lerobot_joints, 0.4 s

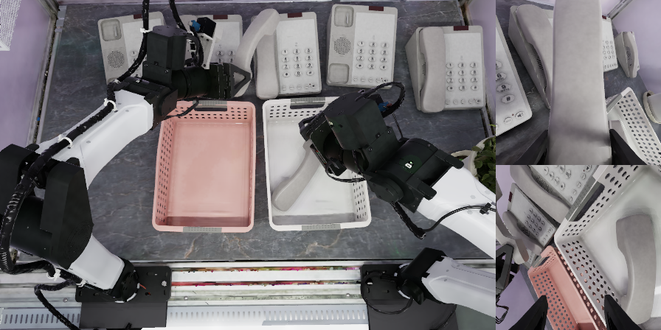R joints 42 73 56 -33 6 85, 274 -86 174, 55 35 -75, -52 -56 -64, 54. L joints -20 102 68 -5 32 -19, 419 58 149, 44 -72 -54, -44 -69 58, 55. Camera 16 28 796, 30 1 -95, -1 -100 -1
{"right_j1.pos": 41.8, "right_j2.pos": 72.7, "right_j3.pos": 56.1, "right_j4.pos": -32.9, "right_j5.pos": 5.8, "right_j6.pos": 84.9, "right_grip.pos": 58, "left_j1.pos": -19.7, "left_j2.pos": 102.1, "left_j3.pos": 67.5, "left_j4.pos": -5.1, "left_j5.pos": 32.0, "left_j6.pos": -18.7, "left_grip.pos": 59}

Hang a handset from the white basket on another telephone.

{"right_j1.pos": 61.0, "right_j2.pos": 52.6, "right_j3.pos": 28.8, "right_j4.pos": -27.4, "right_j5.pos": 30.0, "right_j6.pos": 95.8, "right_grip.pos": 72, "left_j1.pos": -10.3, "left_j2.pos": 100.6, "left_j3.pos": 57.3, "left_j4.pos": 11.1, "left_j5.pos": 11.9, "left_j6.pos": -7.2, "left_grip.pos": 15}
